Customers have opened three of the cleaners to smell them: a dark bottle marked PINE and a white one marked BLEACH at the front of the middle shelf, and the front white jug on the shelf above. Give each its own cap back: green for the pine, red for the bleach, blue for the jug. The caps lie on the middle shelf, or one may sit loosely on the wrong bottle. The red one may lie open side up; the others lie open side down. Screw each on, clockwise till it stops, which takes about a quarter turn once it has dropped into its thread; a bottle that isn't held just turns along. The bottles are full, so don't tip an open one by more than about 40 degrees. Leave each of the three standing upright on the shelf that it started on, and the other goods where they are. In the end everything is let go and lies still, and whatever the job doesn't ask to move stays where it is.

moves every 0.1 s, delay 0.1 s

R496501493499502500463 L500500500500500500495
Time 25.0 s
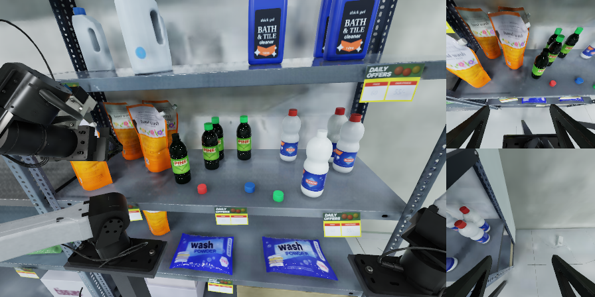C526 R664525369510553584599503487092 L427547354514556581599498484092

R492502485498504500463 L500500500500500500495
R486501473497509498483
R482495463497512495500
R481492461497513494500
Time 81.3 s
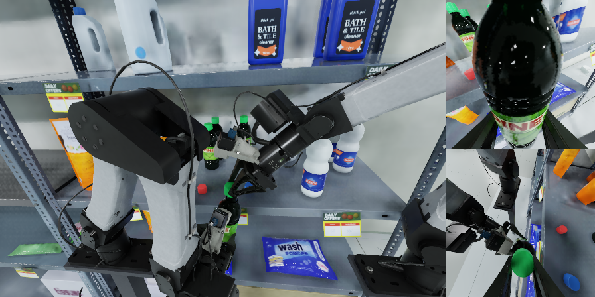C526 R499570336425566500494493600030 L497606344543524587584523452060

L499488503507499497490
L500488502507499497490
L501488502506499495490
R501491500 L504487500505499493490
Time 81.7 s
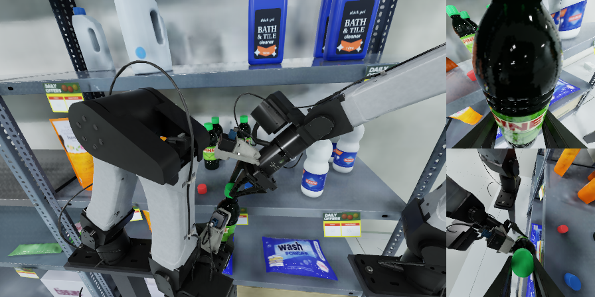C526 R499570336425566500494493600030 L496606344542525587584526452060

R502484499 L504487501506500494490
R502478499 L504488501506500494490
R499472501502500503490 L500488502508500498490
R496471502503500504490 L496488504509499501490
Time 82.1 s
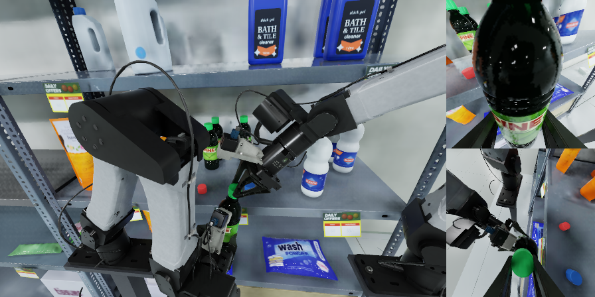C526 R502569334427569499494496600030 L498606343544524587585521451060

R495470504503500505490 L498489503507499499490
R494471505503503506490 L502491500504500495490
R493473505503506507490 L502493500503500496490
R496475504502513507490 L501494501503500498490
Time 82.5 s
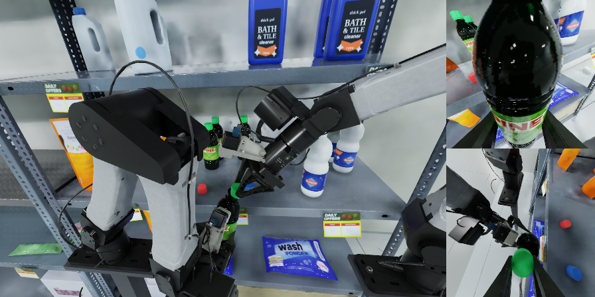C526 R503568334428569499496497600030 L497604344543520588585523453060

R498479503500519507490 L499496501
R502482502499523507490 L499498501
R503485504498526506490 L498499501
R504486505497528506490 L498500501
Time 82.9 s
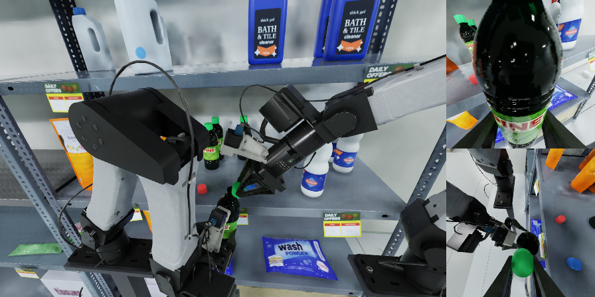C526 R504567333427568511513498599030 L497603344544518588586522453060

R504486506497529506490
R503486508498522506490
R503486509499523506490
R504487507499524506490
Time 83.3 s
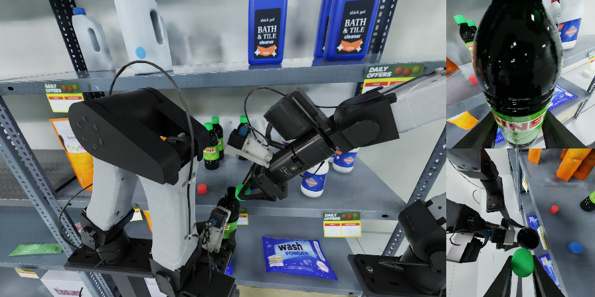C526 R505568333431568525535501594030 L497603344544518588585523453060

R502486505499519506490
R502485507499518507490
R502484506499517507490
R500483504500513507490
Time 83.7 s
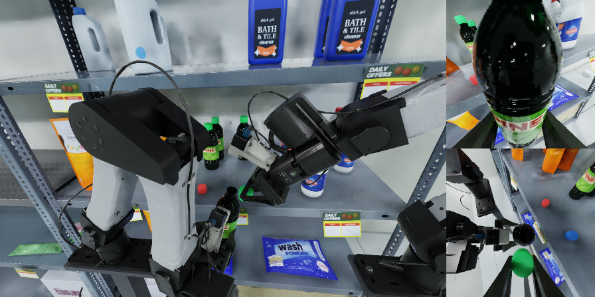C526 R506569334436569533548503588030 L497603344544517588585523453060

R498481505501509507490
R497480506502505507490
R496480504502503507490 L500502500
R495480503502502506490 L500502500
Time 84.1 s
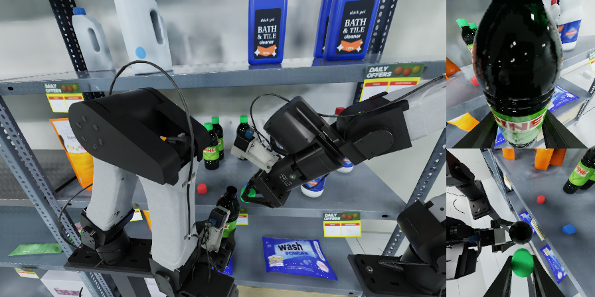C526 R507570334438569538555504583030 L497602344544516589585524454060

R495479503503502507490 L500503500
R494480503502501506490 L500503499
R494483502502500505490 L500503499
R494487502501500504490 L501503499
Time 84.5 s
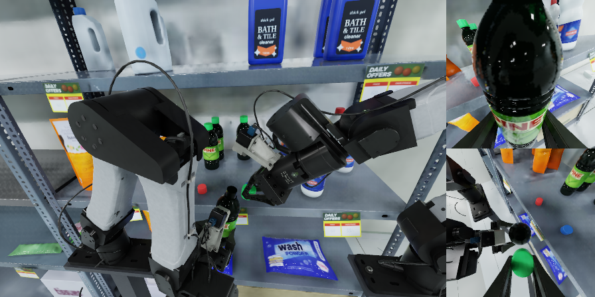C526 R508568335437567539556504583030 L497602344544516589585525454060

R494488502501500503490 L501503499
R495490501501500503490 L501503499
R497494501 L501503499
R499498500 L501503499
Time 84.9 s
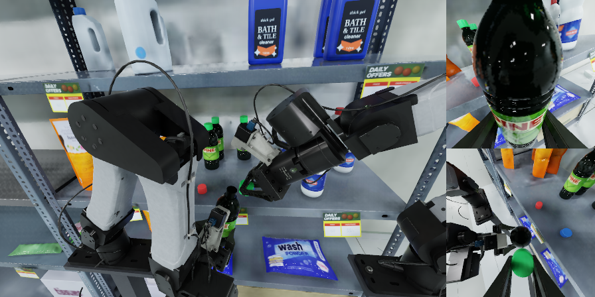C526 R506565335436565540556505583030 L497602345543516589585525454060

L501503499
L501503499
L501503499
L501503499
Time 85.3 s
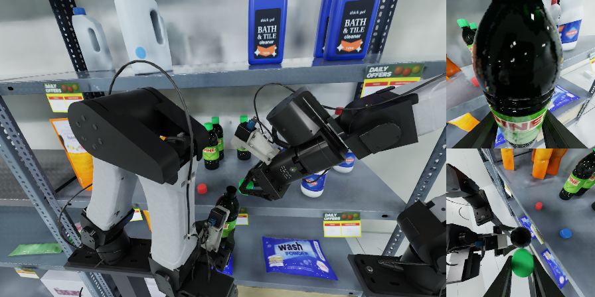C526 R506564335435565540556505583030 L497602344544516589585524454060

L501502499
hold
hold
hold
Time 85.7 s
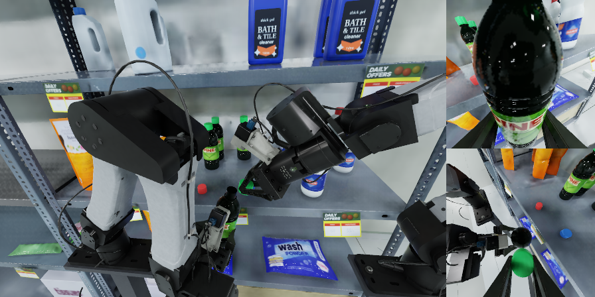C526 R506564335435565540556505583030 L497603344544518588585523453060

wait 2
R494498504
R489496507
R490498507
R491504507
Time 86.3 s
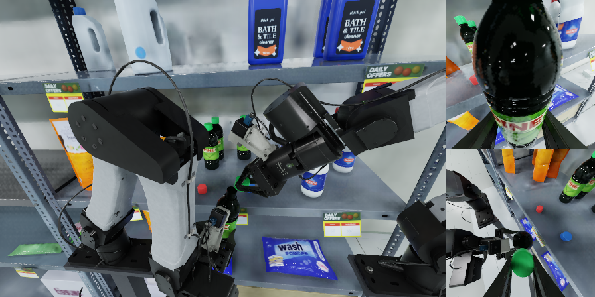C526 R503562336434563540556506583030 L497603344544518588585523453060

R492507507
R491507507
R492507506
R495506505
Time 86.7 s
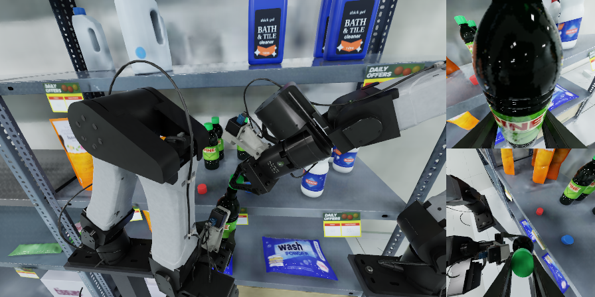C526 R501562338435563541557505582030 L497603344544518588585523453060

R497509504
R498512503
R499514502499498498490
R501516501499498497490
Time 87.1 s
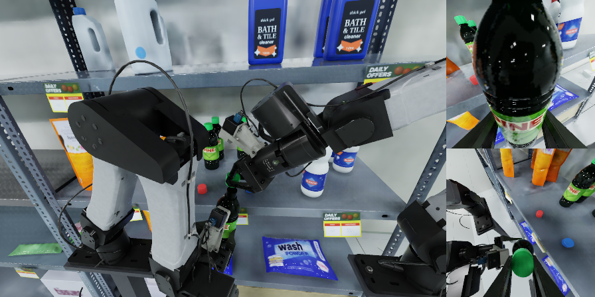C526 R499562339434562542557506582030 L497603344544518588585523453060

R503517500498498496490
R504518499498498495490
R504518499498498495490
R504517499498498495490
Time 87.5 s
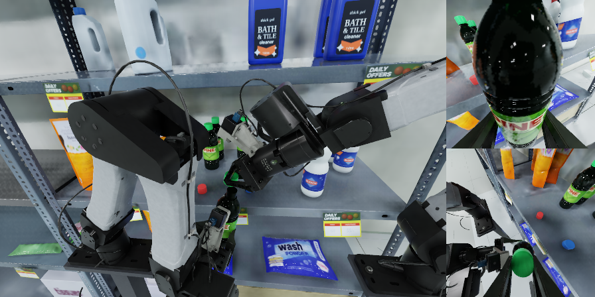C526 R498561339433561542557506582030 L497603344544518588585523453060

R504517499498498495490
R504515499498499496490
R505512498499499497490
R504510498
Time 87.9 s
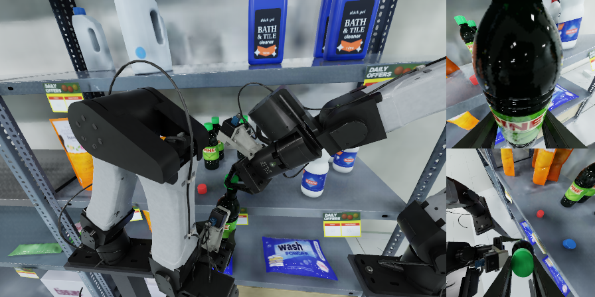C526 R499564339434563541556505582030 L497603344544518588585523453060

R503506499
hold
hold
hold
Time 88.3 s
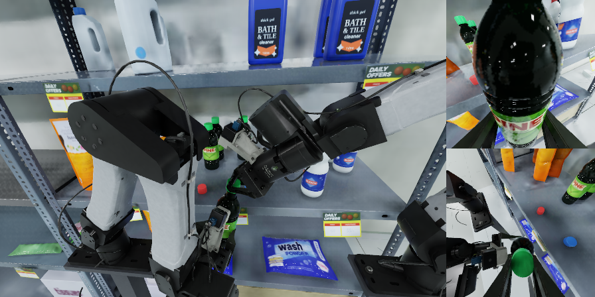C526 R499566339435565540556505583030 L497603344544518588585523453060

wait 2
R500499501
R499500502
R499501502
R499502501
R500505501
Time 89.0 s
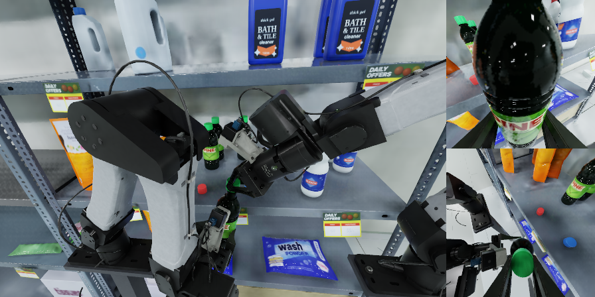C526 R499566339435564541556505583030 L497603344544518588585523453060

R500506500
R499507500
R499507500
R498508500
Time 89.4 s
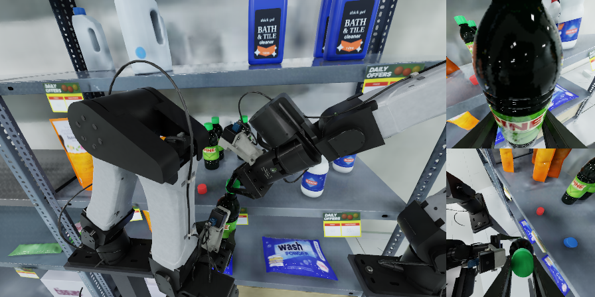C526 R499567340435564541556505582030 L497603344544518588585523453060

R499509500
R499507499
R499504499
hold
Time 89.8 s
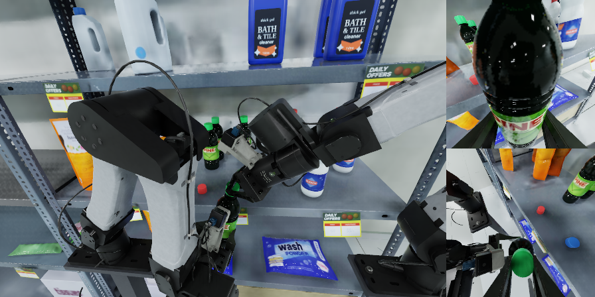C526 R499569340435564541556505582030 L497603344544518588585523453060

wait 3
R500500499499500499519
R500500499499500499519
R500500499497499496516
R499499500495499493500
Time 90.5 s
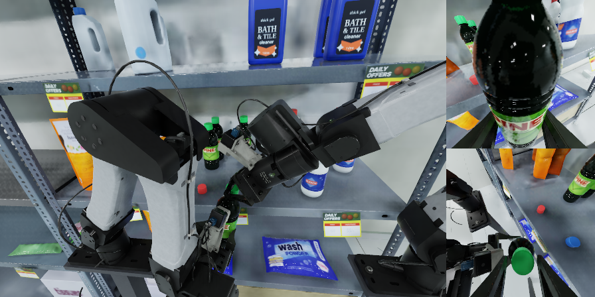C526 R499571340436566540556504583047 L497603344544518588585523453060

R496494501492499490500
R491485503491500490500
R490484503490500489500
R490485503490500489500
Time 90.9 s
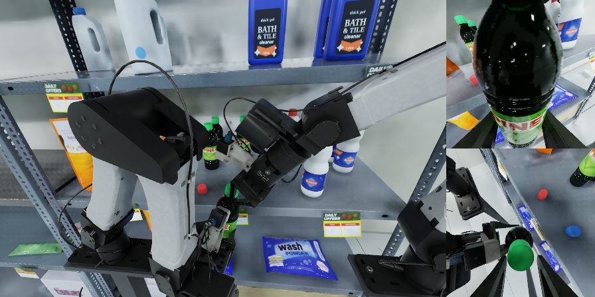C526 R501574339452582531556502583047 L497603344544518588585523453060

R491487503489499489500
R491488503489499489500
R491488502489499488500
R491489502489499488500
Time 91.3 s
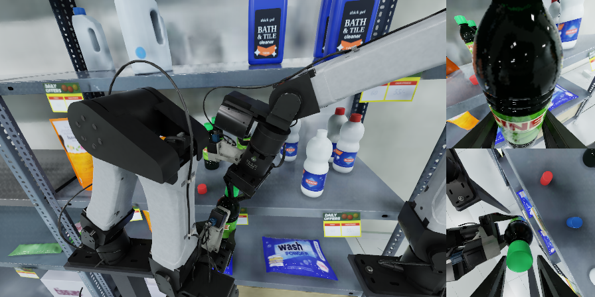C526 R502575339471594518557502582047 L497603344544518588585523453060

R490489502491499491500
R491490503493499493500
R492491502500479495500
R492491503506459497500
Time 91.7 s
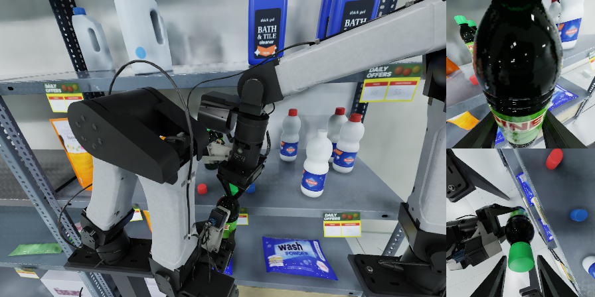C526 R501575339483598509554501584047 L497603344544518588585523453060

R494491503510444498500
R495491503512436497500
R495492503513432497500
R495492502514429497500
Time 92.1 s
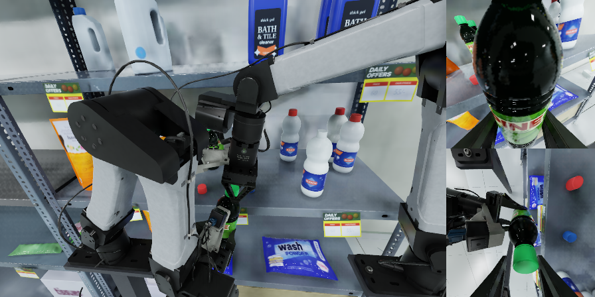C526 R502575336483598507499493600047 L497603344544518588585523453060

R495492502514428496500
R495492502514428496500
R495492503514428497500
R495492502514428496500
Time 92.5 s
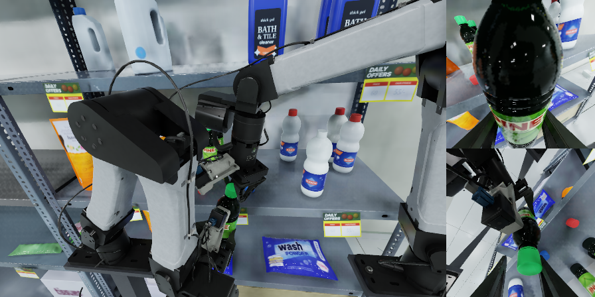C526 R504575335483598506442485580047 L497603344544518588585523453060

R496493502514428496500
R495493502514427496500
R496493501510447498500
R496493501507467499500
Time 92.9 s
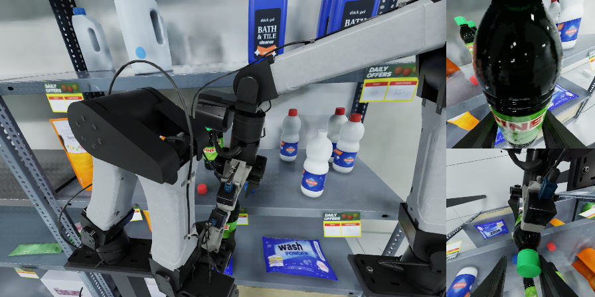C526 R507575336484599505403483516048 L497603344544518588585524453060

R496493501503484500500
R496494501502492501500
R496494501501496501500
R496493501
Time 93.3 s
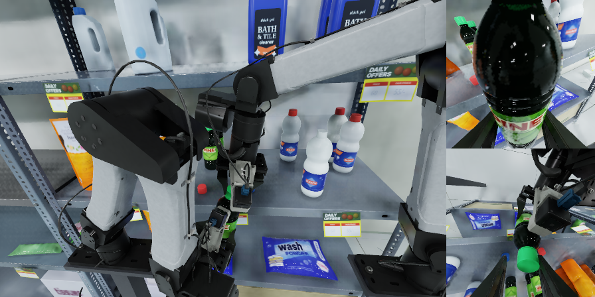C526 R508575337484599505401484502048 L497603344544518588585524453060

R496494501
R497496501
hold
hold
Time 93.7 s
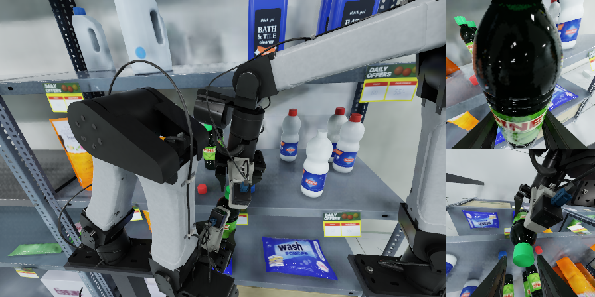C526 R506574337482598506402482501048 L497603344544518588585523453060

hold
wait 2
R499504501500500500495
R497507502500500500495
R498507501500500500494
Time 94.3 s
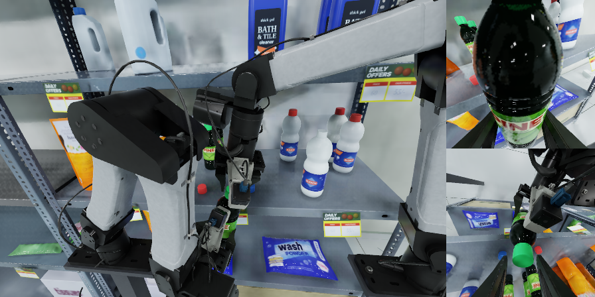C526 R506574337483598506402483501043 L497603344544518588585523453060

R499505501500500500494
R500503500500500500494
R500503500500500500494
R500503500500500500494
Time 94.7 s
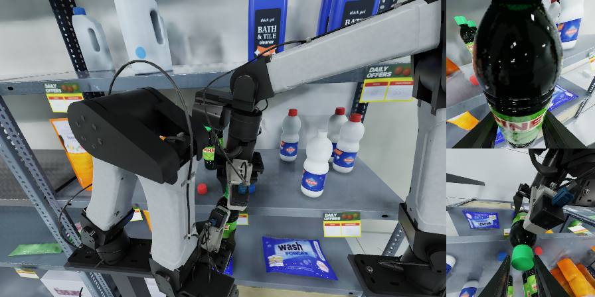C526 R506575337483598506402483501034 L497603344544518588585523453060

R500503500500500500494
R501503500500500500494
R501503500500500500494
R501505500500500500495
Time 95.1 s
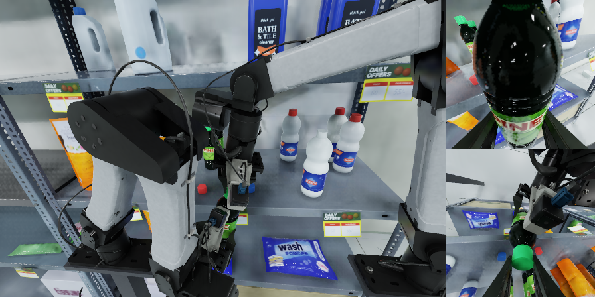C526 R506575337482598506402482501031 L497603344544518588585523453060

R501507500500500500495
R501507499495523501507
R501505499490546503500
R501504498486565505500 L500498501
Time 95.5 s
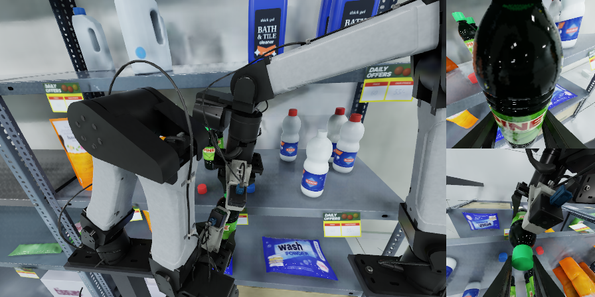C526 R505576338482598506403481516031 L497604344544519588585522453060

R501504498484574506500 L500497501
R501504498483579506500 L500497501
R501504498483582506500 L501498500
R501504499483583506500 L501498500
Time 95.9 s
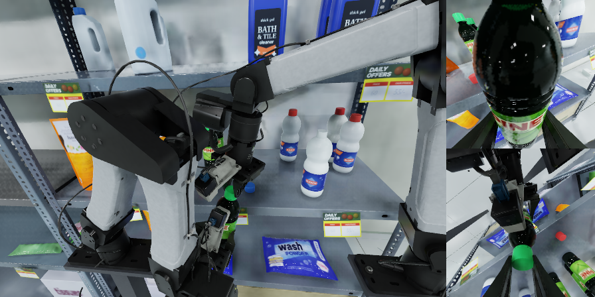C526 R502575337481598507440483578030 L497604344544519588585523453060

R501503499483584506500 L501498500
R500503499483585506500 L500498500
R500503500483587507500 L500498500
R500503500483589507500 L500498500
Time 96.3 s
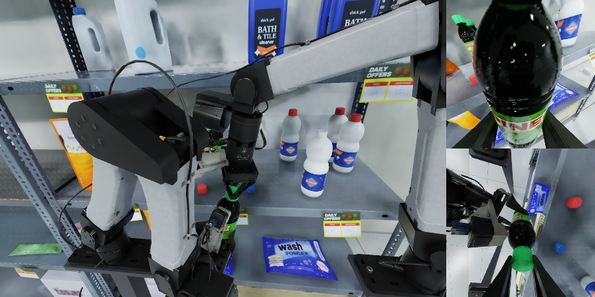C526 R499575338481598507512495599031 L497604344544519588584525453060

R501503500483588506500 L500498500
R502502500487566504500 L501498500500499497490
R502501500491544502500 L501498500500499496490
R504495498495525501500 L501498500499499495490
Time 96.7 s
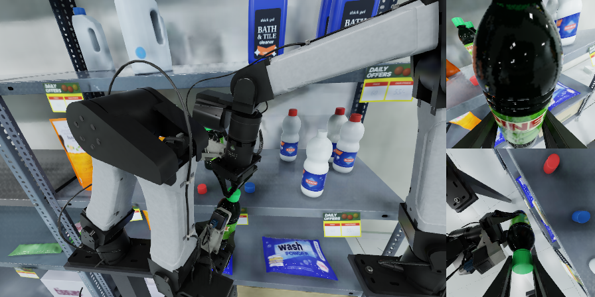C526 R498574341481598509568507573031 L497604344544519588584527452060

R505488497497516500500 L501498501500499496490
R504488497498511500500 L499498502501499497490
R502489498499508501500 L498498502
R502491499499506501500 L497500503
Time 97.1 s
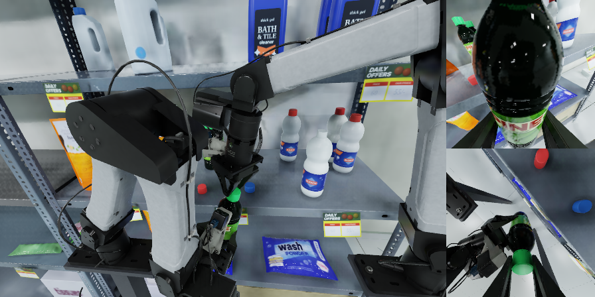C526 R498573341481598509575509566031 L498603343544518588585524452060

R503491499500505500500 L497500503
R503491499500505500500 L497501503
R503492499500504500500 L496501503
R503493499500504500500 L495502503
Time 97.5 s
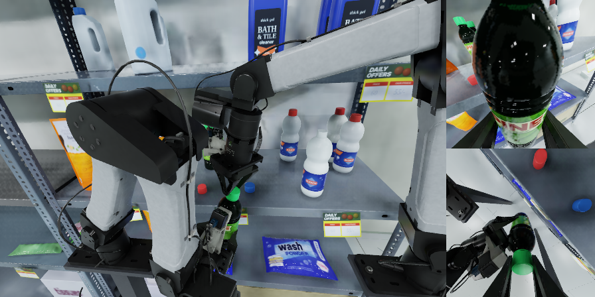C526 R498573341481598509576509564031 L498602343545516588585522453060

R503494500 L496503502
R503495500 L496503502
R503496500 L497504501
R502496500 L498504501
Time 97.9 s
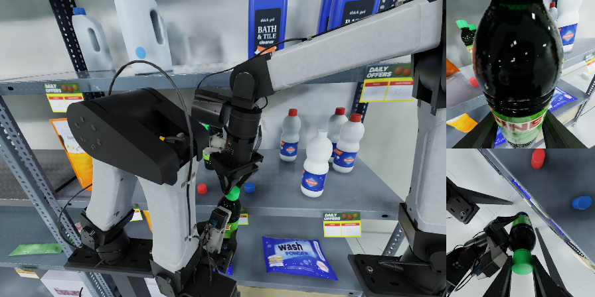C526 R498572341481598508578510562031 L498602343544515588585523453060

R502496500 L499505500
R502497500 L499505500497500502490
R502497501 L499505500497500501490
R502497501 L499505500496500501490
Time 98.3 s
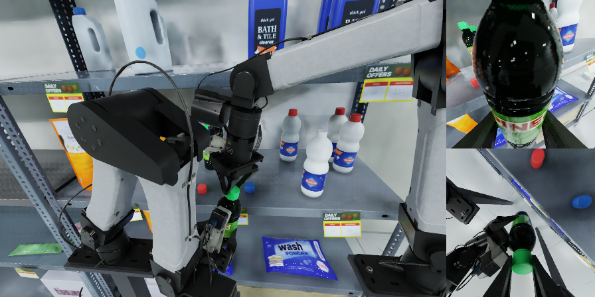C526 R498572341481598508578510562030 L498601344544514589585524454060

R502497501 L499505500496500501490
R502497501 L499506500496500501490
R502497501 L499506500496500502490
R502497501 L499506500496500502490
R502497501 L499506500496500501490
R502498501 L499506500496500501490
R502498501 L499506500496500501490
R502498501 L499506500496500501490
R502496500501498500517 L499506500496500501490
R502495500501498500517 L499506499496500501490
R499483502502499502510 L501505498497501502490
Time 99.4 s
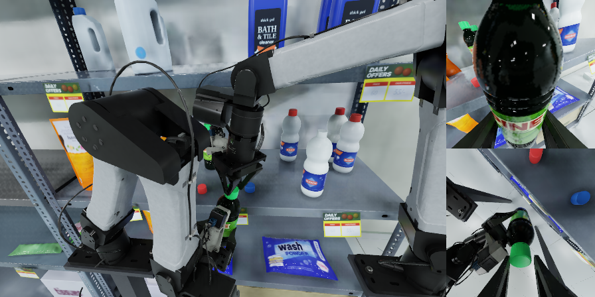C526 R501571340484598507578509561042 L497602345543515589586523454060

R496476504502499503500 L506503494498502502490
R498480508507501504500 L505502495499502503490
R500488513512503506500 L503501497500502503490
R509503518518507505500 L498504501497500499490
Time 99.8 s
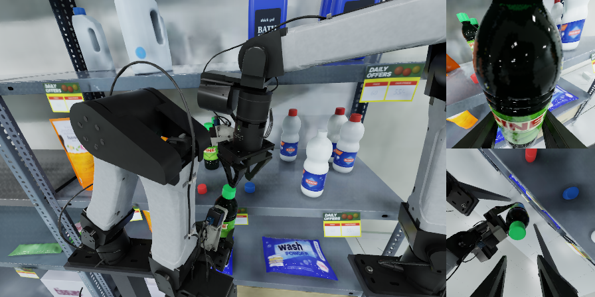C526 R504564339483598509579508561047 L496603345543518588586520454060

R518517519521510503500 L491506505494498495490
R525526520523513501500 L490496507493497492490
R526527520524513500500 L494484506492497487490
R523524520523512500500 L498468505494498486490
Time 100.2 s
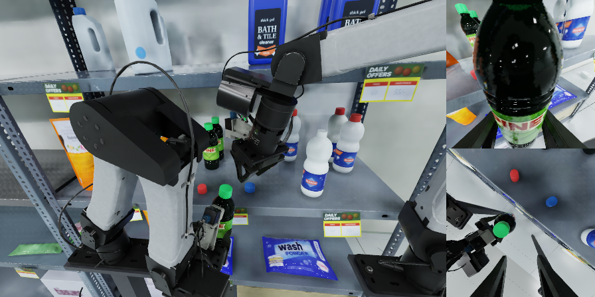C526 R510565344478593530584503553047 L494604346543521588587516454060

R521521519521511500500 L501457504497499487490
R519519518520511500500 L500454505499500490490
R512515513514508499500 L499467504502500495490
R513516513515508499500 L494471513503496499490
